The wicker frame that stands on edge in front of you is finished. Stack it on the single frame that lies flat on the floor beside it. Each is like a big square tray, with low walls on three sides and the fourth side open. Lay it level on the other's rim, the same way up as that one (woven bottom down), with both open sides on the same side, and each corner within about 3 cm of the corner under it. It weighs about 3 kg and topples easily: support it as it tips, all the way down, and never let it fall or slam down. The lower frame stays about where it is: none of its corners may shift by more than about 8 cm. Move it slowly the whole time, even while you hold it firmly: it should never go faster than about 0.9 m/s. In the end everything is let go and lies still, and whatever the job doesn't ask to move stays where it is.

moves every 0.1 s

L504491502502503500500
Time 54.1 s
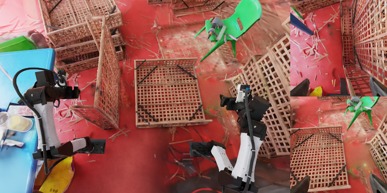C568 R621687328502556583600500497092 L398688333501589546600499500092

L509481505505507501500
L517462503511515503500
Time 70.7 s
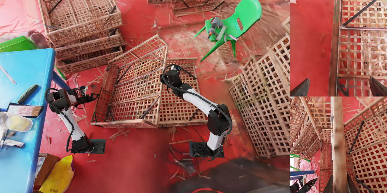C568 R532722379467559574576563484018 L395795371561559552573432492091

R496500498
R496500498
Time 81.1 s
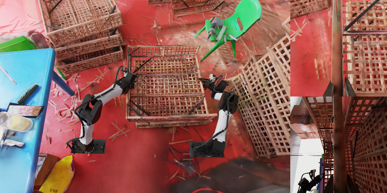C568 R620778404424509565508600495017 L470750381497580560600502502014

R502498501 L494501499
R502498501 L494502499
R502498501 L495502499
R502498501 L496503498
R502498501 L497503498
R514499502 L509503496
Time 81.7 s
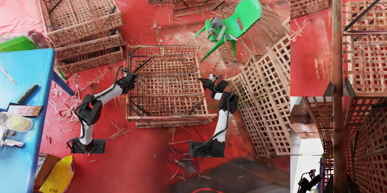C568 R620778404424509565508600495017 L470749381497580560600502502014

R525500502502500499490 L522504494
R534504504503499499490 L530508494501496499490
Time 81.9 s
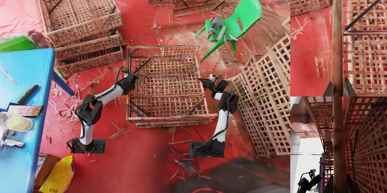C568 R620779404423509563507600495017 L471750378494580560600504505015

R540508506504499499490 L539512497503497499490
R539516506505500498490 L537524503503498498490
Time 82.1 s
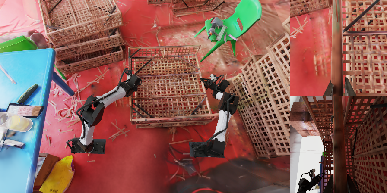C568 R624780405421508561506600496017 L477749376494578562600504506014

R535525504505501498490 L531538507
R525528502504502497490 L521545507
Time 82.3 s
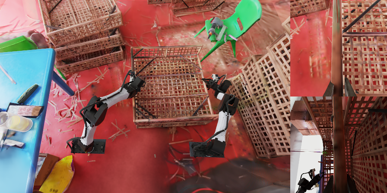C568 R629784406421506561506600498017 L481751376494577564600502506014

R516528501502503497490 L512545507
R511524500502503498490 L506543504
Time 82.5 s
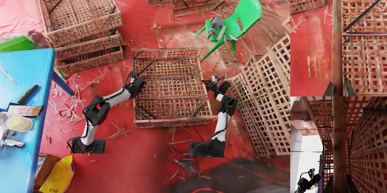C568 R629789404421507561506600497017 L482755376494578563600503506014

R510516501503503497490 L503540502
R510511501503503497490 L501540501
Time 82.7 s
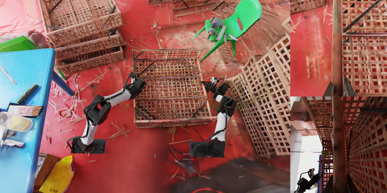C568 R630792404421507561506600497017 L482757376495577564600503505014

R510508501503503497490 L499540498
R509510501503503498490 L498540497497499500490
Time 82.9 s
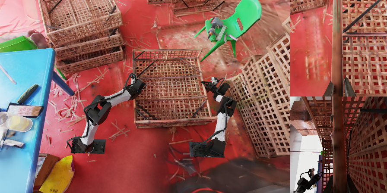C568 R630792404421507561507600498017 L482758376495576564600502505014

R509513500502503498490 L498540496496499500490
R509514499501503498490 L497541495496499500490
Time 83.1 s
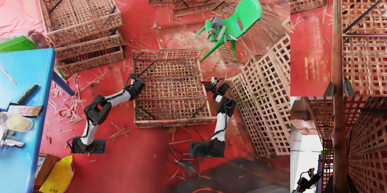C568 R630792404421506561507600499017 L482759376495576565600502505014

R508515499501503498490 L497542494495499501490
R508516498501503498490 L497543493495499501490
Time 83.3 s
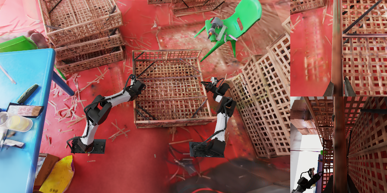C568 R630792404421506561507600499017 L482760376496575566600501505014

R508517498500503498490 L497542493495499501490
R508517498500504499490 L497541493494499501490
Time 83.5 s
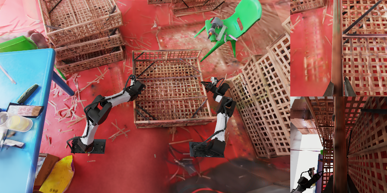C568 R630792404420506560507600500017 L482761376496575566600501505014

R508517498500504499490 L497540493494499501490
R508517498499504499490 L498539493494499501490
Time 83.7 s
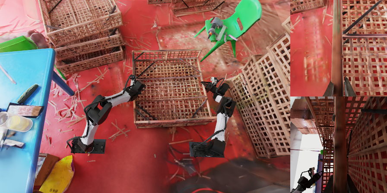C568 R630792404420505560507600500017 L482761376496575566600501505014

R508517498499504499490 L498539493494499502490
R508517498499504499490 L498539493494499502490
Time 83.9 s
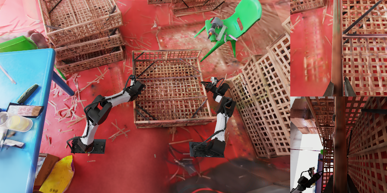C568 R630792404420505560507600501017 L482761376496575566600501505014

R506517499499504499490 L498539494494499502490
R506516499498504499490 L497538494494499502490
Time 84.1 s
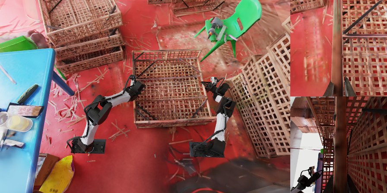C568 R630792404420505559507600502017 L482761376496575566600501506014

R506516499498505499490 L498537494494499501490
R506516499498505499490 L498537494494499502490
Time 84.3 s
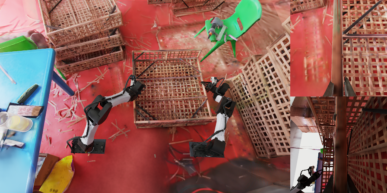C568 R630792404419505559508600502017 L482761376496575566600501506014

R505515499498505499490 L498537493494499502490
R505515498498505500490 L498538494494499502490
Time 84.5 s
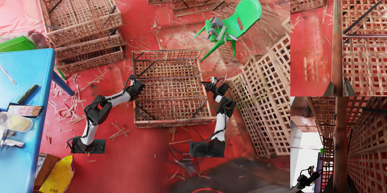C568 R630792404419505559508600503017 L482761376496575566600501506014

R505515498497505500490 L498538494494499501490
R505514498497504500490 L498537494494499501490
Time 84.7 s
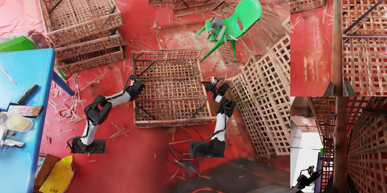C568 R630792404419505559508600503018 L482761376496575566600501506014

R504514498497504500490 L498537493494499502490
R504514498497504500490 L497538493494499502490
R504513498497504500490 L500535499494499501490
R504514498497504500490 L501532503494499501490
R504513498497504500490 L503530506494499501490
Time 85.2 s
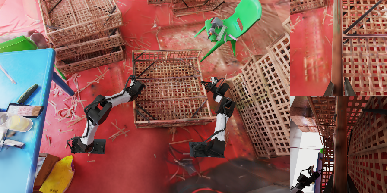C568 R630792404419505559508600503018 L482761376496575566600501506014

R504514498497504500490 L504529508494499501490
R504514498497504500490 L505528510494500501490
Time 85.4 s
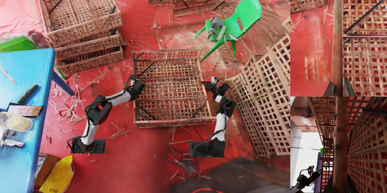C568 R630792404419505559508600503018 L482761376494575566600502507014

R504513498497504500490 L506526512495500500490
R504513498497504500490 L507525514495501500490
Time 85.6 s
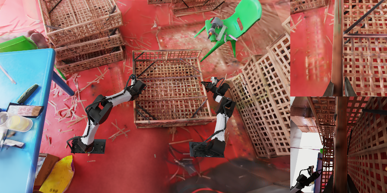C568 R630792404420505559508600503018 L482761377493576565600503507015

R503513498497504500490 L507524515495501499490
R503513498497504500490 L508523516496501499490
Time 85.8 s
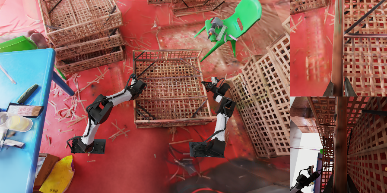C568 R630792404420505560508600503018 L482761378492576565600504507015

R502514498497503500490 L507523513496501498490
R501513497497503500490 L506523511496501498490
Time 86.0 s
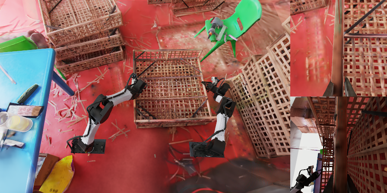C568 R631792404420505560508600503018 L482761378492576565600504507015

R500513497497503500490 L506523510496501498490
R500513497497503500490 L506523510496501498490
R500513497497503500490 L506523510496501498490
R500513497497503500490 L506523510496501498490
R500513497497503500490 L506523510496501498490
R500514497497503500490 L506523510496501498490
R500509498498502500530 L504516507497501498532
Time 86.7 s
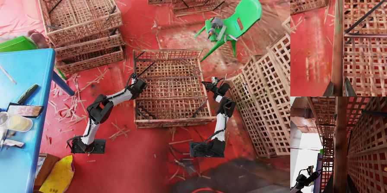C568 R631792404421505561510599504021 L482760379492574566600504508018

R500506499499501500530 L502509504498500499532
R499503498497500502540 L499513496495501501540
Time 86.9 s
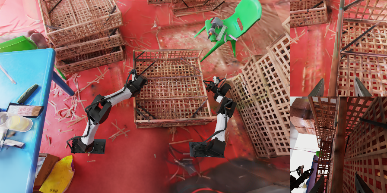C568 R634793405424506565516598509051 L484745386491563577599497514049

R490499496493495507524 L494546475484506505524
R492498492491497509527 L498566462477509507529
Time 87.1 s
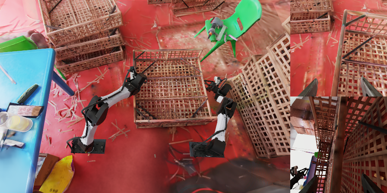C568 R636793406425506566518598511067 L482738387489559580598495517065

R498497488491501510516 L502570452474511507518
R509499481488507512516 L504562442473511507517
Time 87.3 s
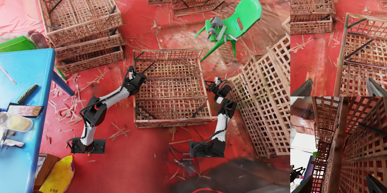C568 R637795403428505569521597514084 L481734385487558580598495519084

R518494480486511514510 L509555435473512507510
R520482487488511514505 L511558437473513506505
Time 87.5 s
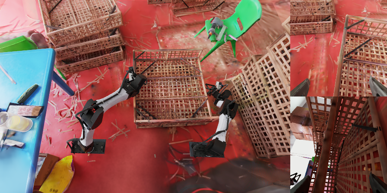C568 R641799398434507575520598509091 L482727379488558581598494518091

R517471496491509513500 L509564444473512507500
R505469503492503513500 L506579455472511508500
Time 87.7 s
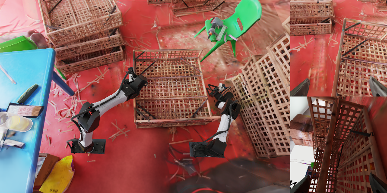C568 R646798397440506580521597508091 L482722375490557582598492518091

R495474505491498513500 L505590463471511509500
R489478505491495513500 L505596467470512510500
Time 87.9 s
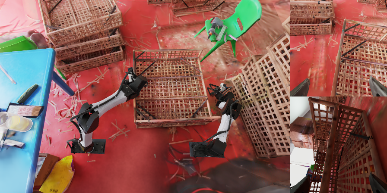C568 R647797397442506581521597508091 L482721374490556582598491518091

R487479503491494513500 L505597468470513511500
R487479503491494513500 L506596469471513510500
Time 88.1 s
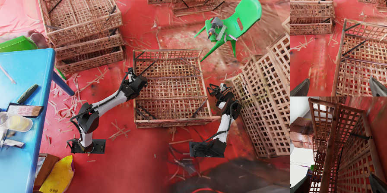C568 R647797397442507581520598506091 L482722374489557581598493519091

R487479503492494513500 L506596469471513510500
R489480504493495511500 L509588472473512508500
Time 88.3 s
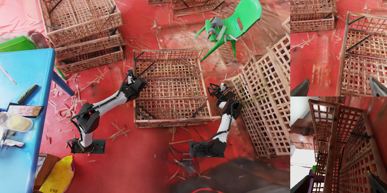C568 R648794397442507581518598505091 L480728371487561578598498518091

R491485502494495510500 L513575478476511505500
R490493501494496509500 L514562483480510502500
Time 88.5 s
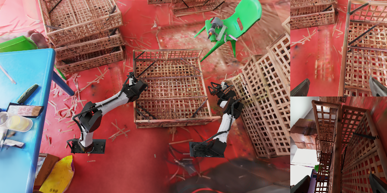C568 R648791398441506580516599505091 L480735369486566573599504515091

R490500499495497507500 L513547487485509499500
R492504499495498506500 L512531490489507498500
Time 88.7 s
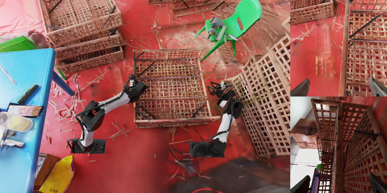C568 R646791398439506579513599503091 L480741368486570570599506513091

R496503499497499504500 L511517494492505496500
R499502500 L510509496495503496500
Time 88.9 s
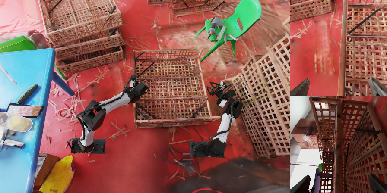C568 R645791398438506578510600501091 L482744366489573567599506510091

R501502500 L508504498497502496500
R501502500 L505501500499501497500
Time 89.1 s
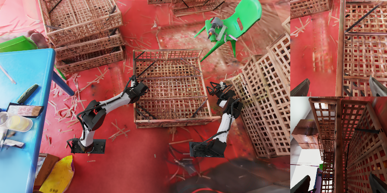C568 R645791398438506578509600500091 L483745366491575566600505509091

R501502500 L503499501
R501502500 L502498501
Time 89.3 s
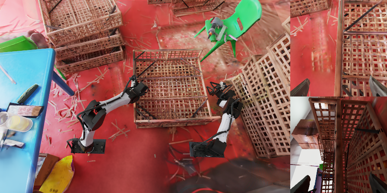C568 R645791398438506578509600500091 L483745366492575565600504508091

R501502500 L501498501
R501502500 L501498502
R501502500 L500498502
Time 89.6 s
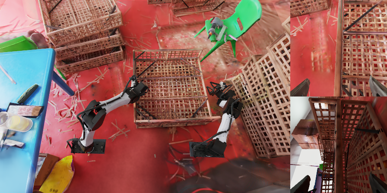C568 R645791398438506578509600500091 L483745366492575566600504508091

R501502500 L500498501
L500498501
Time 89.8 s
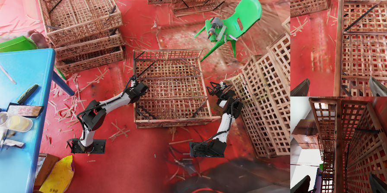C568 R645791398438505578509600500091 L483745366492575566600503508091

R501502500 L500498501
L500498501
R501502500 L500498501
R501502500 L500498501
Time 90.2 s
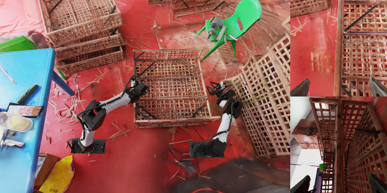C568 R645791398438505578509600501091 L483745366492575566600503508091

R500503499
R500503499
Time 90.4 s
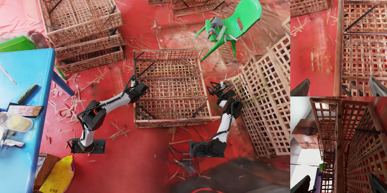C568 R645791398438505578510600501091 L483745366492575566600503508091

R500503499
R500503499
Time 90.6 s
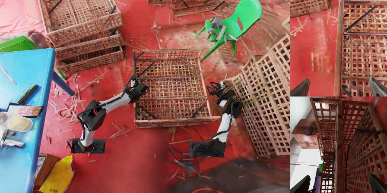C568 R645791398438505578510600501091 L483745366492575566600504508091

R500503499
R500503499
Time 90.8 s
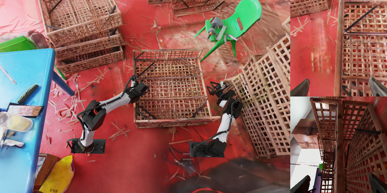C568 R645790398438505578510600501091 L483745366492575566600504509091

R499503499
R499503499
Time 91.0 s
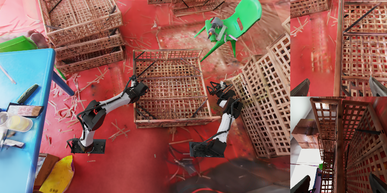C568 R645791398438505578510600501091 L483745366492575566600503509091

R500503499
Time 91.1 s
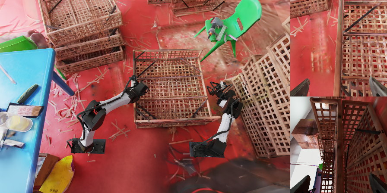C568 R645791398438505578510600501091 L483745366492575566600503509091

done
